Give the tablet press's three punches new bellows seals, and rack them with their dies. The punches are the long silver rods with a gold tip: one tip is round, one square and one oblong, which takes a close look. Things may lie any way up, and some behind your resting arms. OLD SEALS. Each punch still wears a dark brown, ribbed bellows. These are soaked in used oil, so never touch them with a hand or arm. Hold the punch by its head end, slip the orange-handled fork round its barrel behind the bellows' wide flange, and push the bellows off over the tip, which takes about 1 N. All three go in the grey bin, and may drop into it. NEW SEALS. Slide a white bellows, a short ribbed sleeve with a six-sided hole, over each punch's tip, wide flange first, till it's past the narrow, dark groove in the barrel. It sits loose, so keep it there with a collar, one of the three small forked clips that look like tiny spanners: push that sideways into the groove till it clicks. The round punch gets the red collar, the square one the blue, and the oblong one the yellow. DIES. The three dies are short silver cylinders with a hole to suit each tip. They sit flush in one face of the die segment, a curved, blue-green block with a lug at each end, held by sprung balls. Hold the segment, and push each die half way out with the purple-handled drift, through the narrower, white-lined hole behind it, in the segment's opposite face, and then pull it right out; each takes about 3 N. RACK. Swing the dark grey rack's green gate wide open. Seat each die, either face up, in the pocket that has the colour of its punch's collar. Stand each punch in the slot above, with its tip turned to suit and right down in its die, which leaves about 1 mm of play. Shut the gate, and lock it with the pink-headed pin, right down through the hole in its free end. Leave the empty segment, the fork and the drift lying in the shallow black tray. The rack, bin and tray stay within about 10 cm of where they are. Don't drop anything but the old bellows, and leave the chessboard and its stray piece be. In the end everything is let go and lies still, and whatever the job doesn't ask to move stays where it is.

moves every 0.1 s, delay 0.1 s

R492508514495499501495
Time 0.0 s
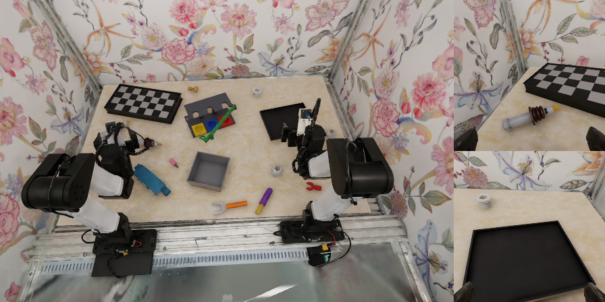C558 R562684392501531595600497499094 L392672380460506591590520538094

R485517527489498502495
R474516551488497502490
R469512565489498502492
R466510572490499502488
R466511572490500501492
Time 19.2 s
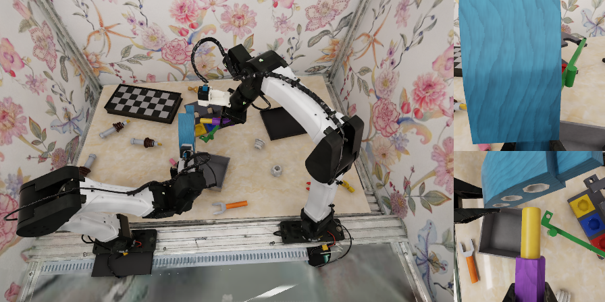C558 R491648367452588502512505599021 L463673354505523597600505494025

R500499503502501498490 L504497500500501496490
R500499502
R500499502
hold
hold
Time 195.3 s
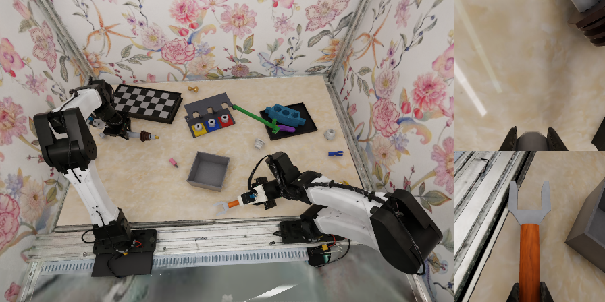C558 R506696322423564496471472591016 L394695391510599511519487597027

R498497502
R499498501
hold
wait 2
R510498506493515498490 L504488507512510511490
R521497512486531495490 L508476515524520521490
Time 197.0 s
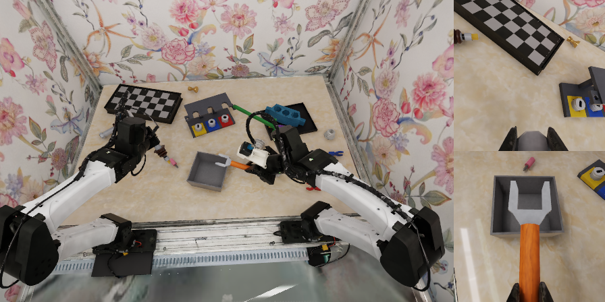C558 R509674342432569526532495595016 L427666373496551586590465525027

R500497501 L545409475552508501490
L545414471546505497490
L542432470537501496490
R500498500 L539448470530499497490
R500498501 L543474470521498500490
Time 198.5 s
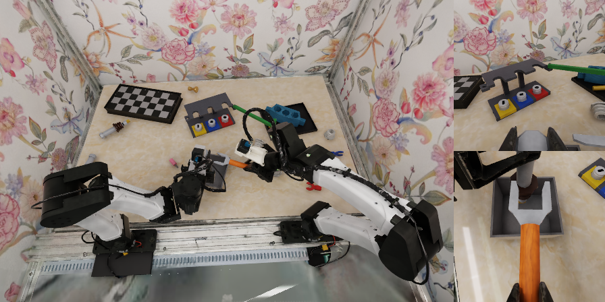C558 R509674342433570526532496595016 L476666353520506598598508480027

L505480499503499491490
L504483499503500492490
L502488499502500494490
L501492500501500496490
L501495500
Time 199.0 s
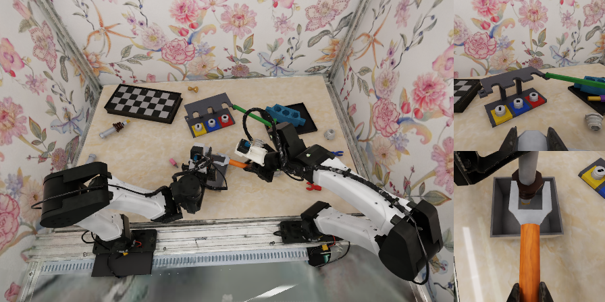C558 R509674342433570526532496595016 L477661353519502598598502481027

L500498500
L500499499
hold
R496502502498499499490
R491505503496498498490
R487507505495497497490
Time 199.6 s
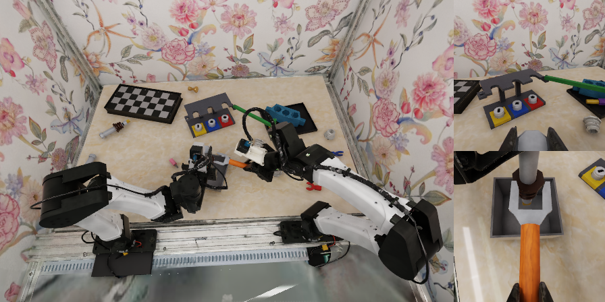C558 R509673342433570525532496595016 L477660353519502598598500481027

R486507505495497496490
R484502507496497497490
R483498510497497498490
R483498510498497499490
R483499509498497499490
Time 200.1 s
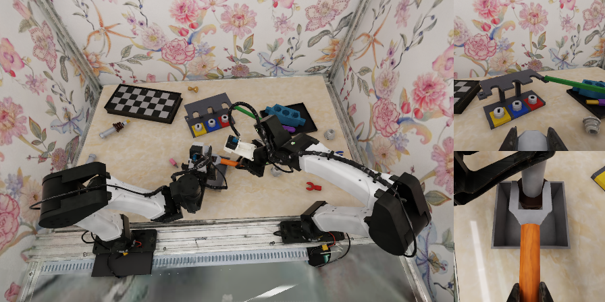C558 R501674345436575517527501596016 L477660353519501598598500481027

R488501505498498499490
R493501503
R499509502497500498490
R500516501495500496490
R500523502493500495490
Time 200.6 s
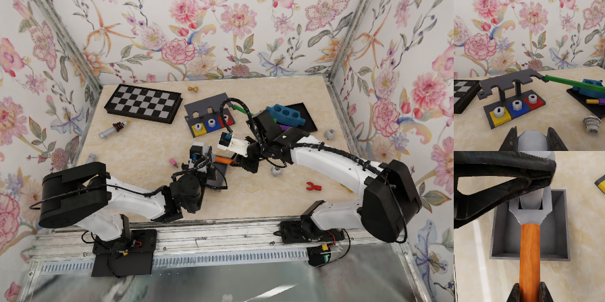C558 R498675347437576514524502597016 L477660353519502598598500481027

R501525501492500495490
R501525501493501495490
R502525501492501494490
R502526500492501494490
R503527501491501494490
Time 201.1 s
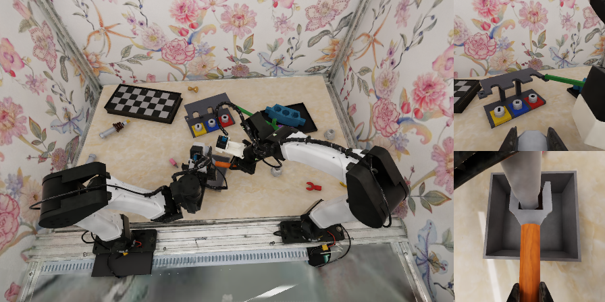C558 R497682347441580508524508597016 L477661353519502598598501481027

R503519500494501495490
R503510500497501497490
R502503500
R503502500
R503502500
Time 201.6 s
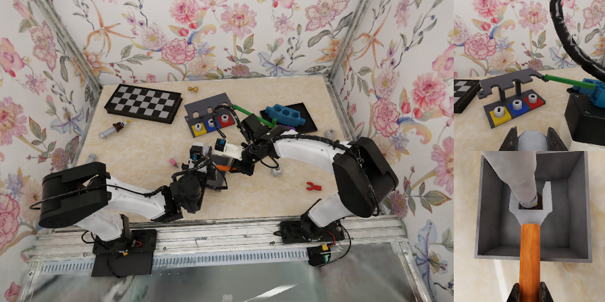C558 R497688348446584503525513596016 L477660353519502598598500481027

R503503500
R503503499
R502502499
R502502498
R502502498
R501502499
R501502499
R501502499
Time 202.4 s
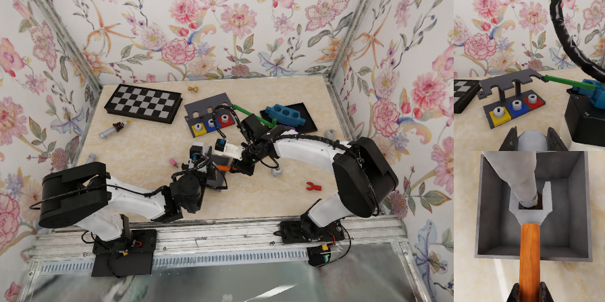C558 R497688347446584503526513596016 L477660353519502598598500481027

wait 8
R515499497501505501490 L495487499501501495490
R529497495503510502490 L489475497502501490490
R542493498504523502490 L488471496500505486490
R543487504506533502490 L492476495498509486490
R530483504506542503490 L490502499490512490490
R518482501505548505490 L487525505484513494490
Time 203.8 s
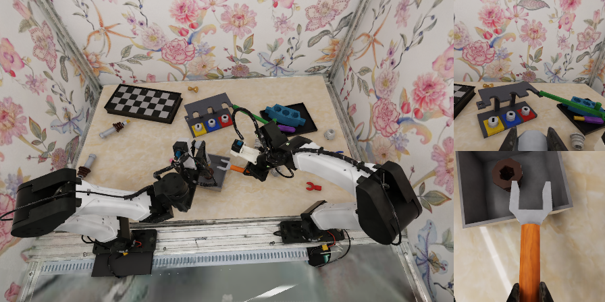C558 R511688345448584517547511587016 L472649351523496597596483476027

R508481498504552511490 L482542508476512494490
R505480499504556517490 L481549508471512493490
R505487500503558522490 L481551506465509490490
R505492501502559524490 L479553504461506488490
R504502501503556523490 L479553501456501486490
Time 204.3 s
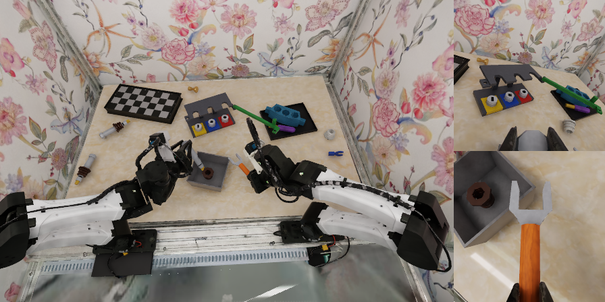C558 R513685339456579543582516556016 L462655355532511594590464474027

R503506501504554522490 L479549499452496484490
R500516497507541513490 L479538499449490481490
R498523492508530505490 L478531498448484480490
R499522497508520497490 L479528497446479480490
R500517503508514494490 L480530495444476481490
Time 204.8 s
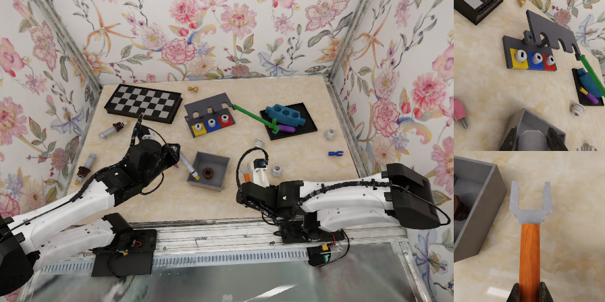C558 R513696330475576560597523512016 L449670359529554579576437514027

R499509510507510494490 L481528493443472482490
R495505510506506493490 L481525491444469482490
R491503509505503493490 L483521490445466483490
R491504508505502493490 L484519489446464484490
R493503507505501494490 L485517492449464485490
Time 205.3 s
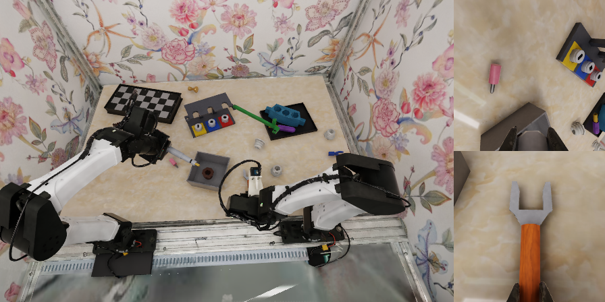C558 R515706330493578562600506503016 L440677363522587544543451576027

R494501507505500495490 L486515495451464486490
R496500503503500497490 L487513498460470489490
R497499502 L489511501467476491490
R497499500501499499516 L494507494477485494490
R497498500501499499516 L498503489483491496490
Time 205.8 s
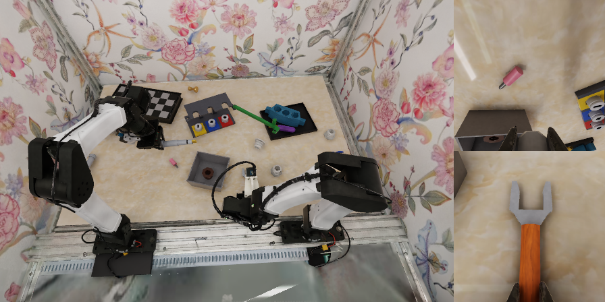C558 R514707332498576565600501502017 L434682370526596513503486599027

R497498500501499499514 L501501486488496498490
R497497500 L501500486490497498490
R496489497502498506500 L501500489491498499490
R496481495503496511500 L501501490492498499490
R497474493503496517500 L500501491493499499490
